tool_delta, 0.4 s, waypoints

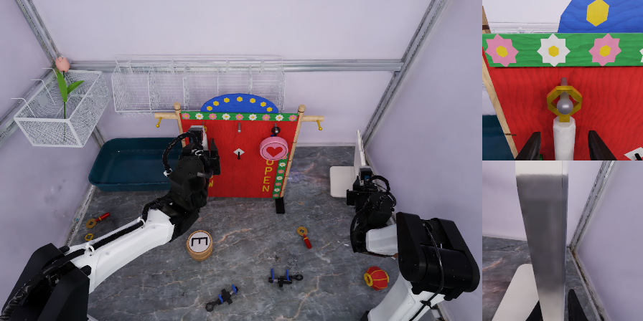R 416 672 522, 23 9 97, 94 -27 -20, 14. L -96 495 506, 1 0 100, 100 0 -1, 44. Camera 817, 1 75 67, 100 -2 0

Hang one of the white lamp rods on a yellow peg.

R497499500500499500486 L500500500500500500461
